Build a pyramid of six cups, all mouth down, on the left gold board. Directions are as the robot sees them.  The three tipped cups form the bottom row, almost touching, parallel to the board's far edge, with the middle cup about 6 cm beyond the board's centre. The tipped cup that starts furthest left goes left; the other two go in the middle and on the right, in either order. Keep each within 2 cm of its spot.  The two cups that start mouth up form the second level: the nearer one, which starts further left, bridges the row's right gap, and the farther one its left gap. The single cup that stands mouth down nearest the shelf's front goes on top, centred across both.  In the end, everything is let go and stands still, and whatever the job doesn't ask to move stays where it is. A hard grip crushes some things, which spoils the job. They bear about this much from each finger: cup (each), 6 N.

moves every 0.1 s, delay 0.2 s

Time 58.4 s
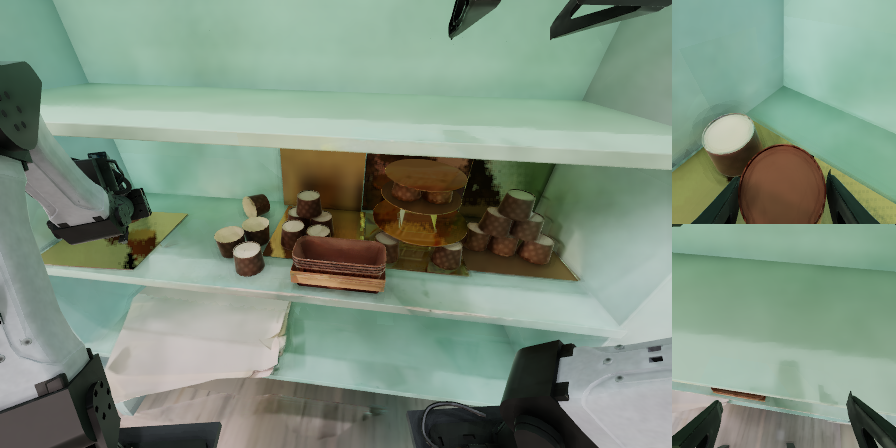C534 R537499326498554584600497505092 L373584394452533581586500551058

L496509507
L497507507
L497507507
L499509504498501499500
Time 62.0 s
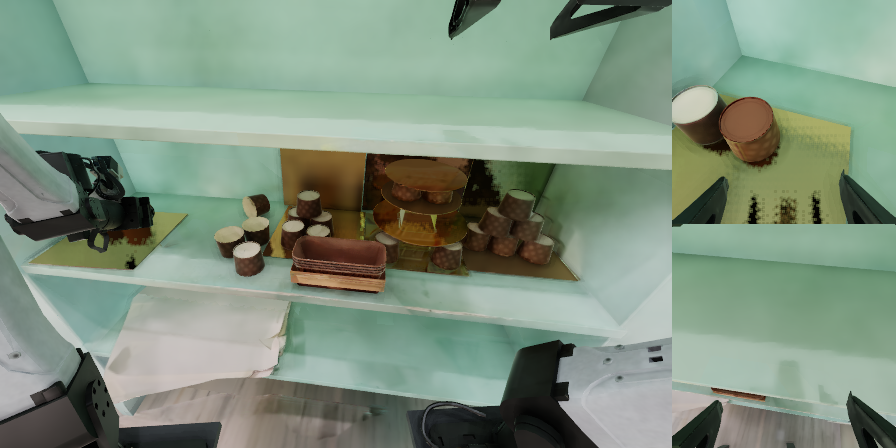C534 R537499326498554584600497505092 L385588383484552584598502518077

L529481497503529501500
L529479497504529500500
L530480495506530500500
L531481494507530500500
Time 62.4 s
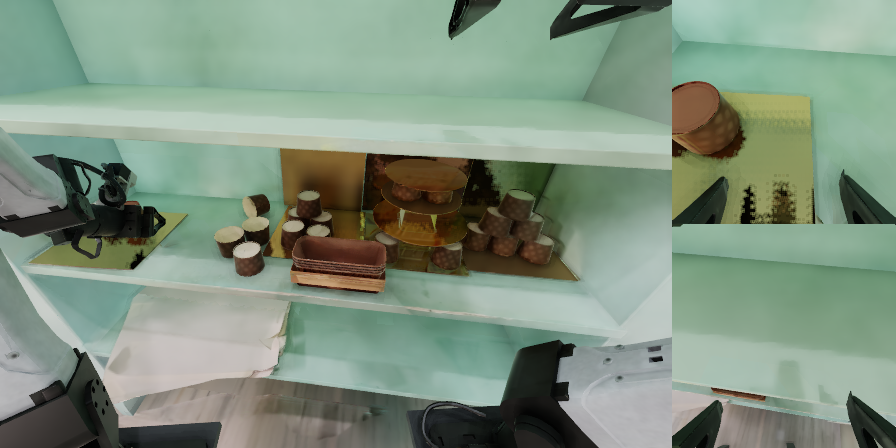C534 R537499326498554584600497505092 L393590380508557582600498492077

L532483492508530499500
L532486492508529498500
L532488490510529497500
L533493489510528496500
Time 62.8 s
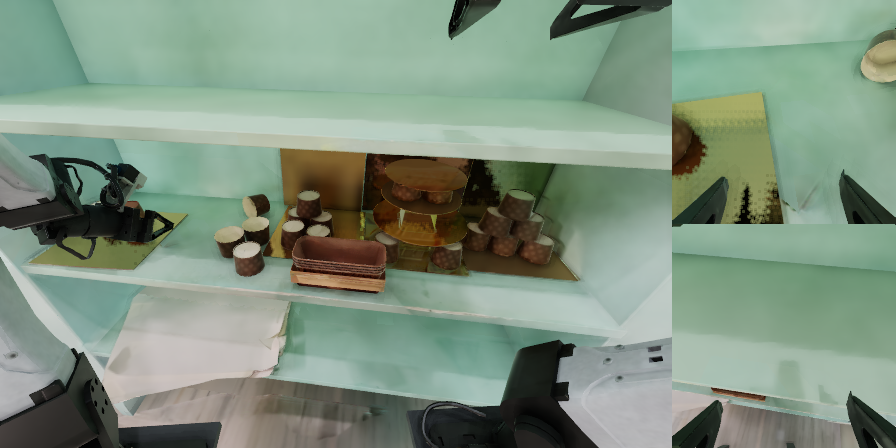C534 R537499326498554584600497505092 L402589377532556577594494466077

L535495487511528494500
L535495487512527494500
L535493487515526493500
L536492487517525493500
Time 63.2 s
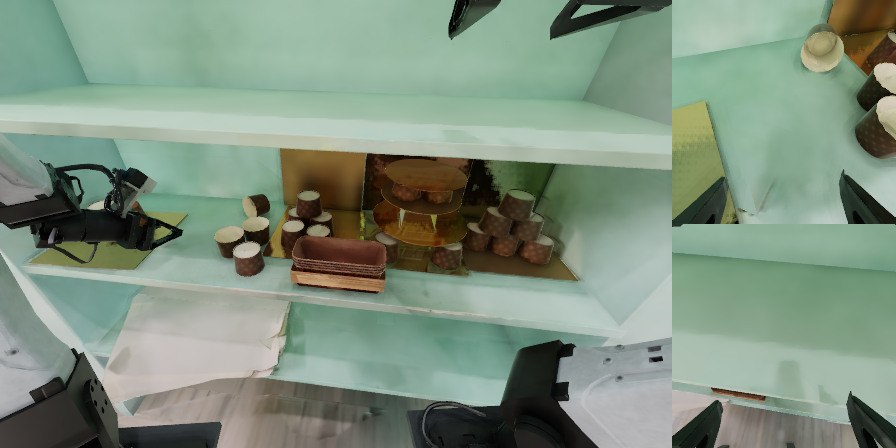C534 R537499326498554584600497505092 L411590372554551567581489443077

L538491486519524492500
L537490487520522491500
L528489493519516494500
L526488497519513495500
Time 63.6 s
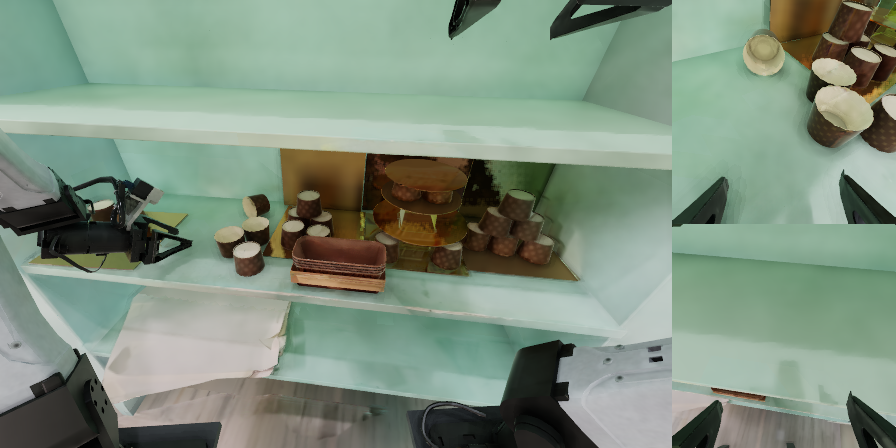C534 R537499326498554584600497505092 L421591365573539556565486425077

L524487496516511494500
L524489495513510493500
L520491497513508494500
L517491499512506495500
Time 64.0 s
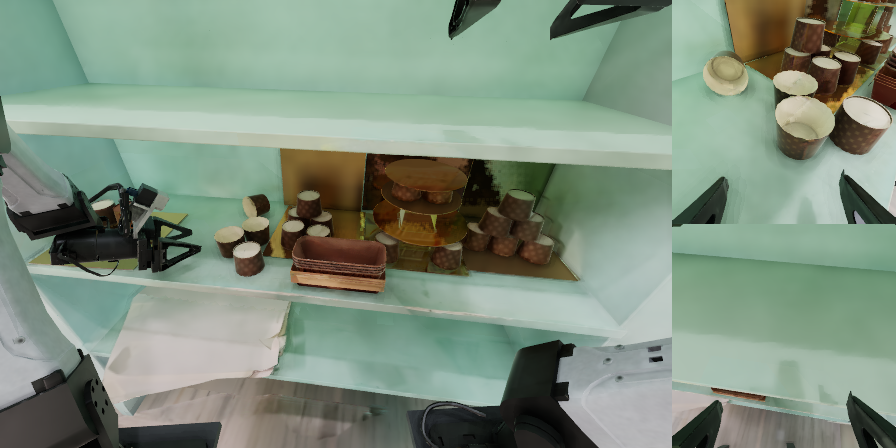C534 R537499326498554584600497505092 L428590363581529551555492417077

L515491500510505495500
L514491500509504495500
L513492500508504495500
L513493500507504495500
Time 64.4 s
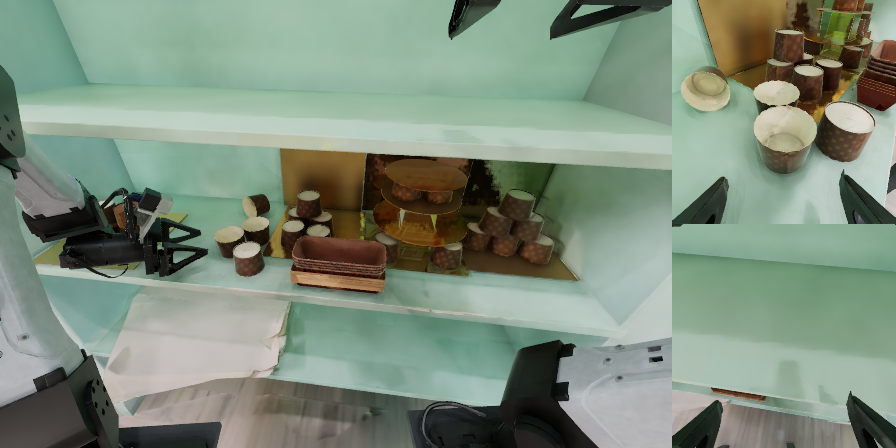C534 R537499326498554584600497505092 L431590362585523548550497413077

L512494500507503496500
L509493501507502497500
L507493501504501496500
L506493501502500496500
